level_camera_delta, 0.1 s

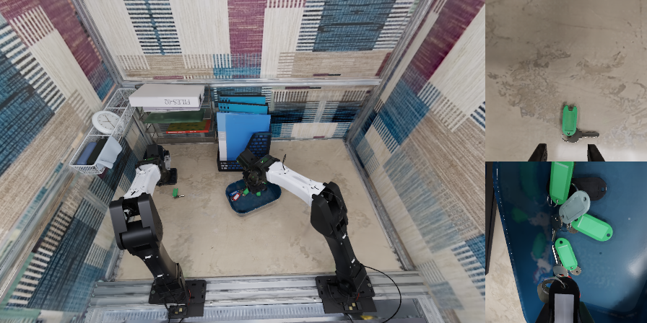R 30 796 490, -15 95 29, 42 32 -85, 21. L -339 783 512, -8 92 39, 99 4 10, 34. Camera 892, -1 78 62, 100 1 0

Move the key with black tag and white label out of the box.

R500473503505500504479 L500500500500500500501
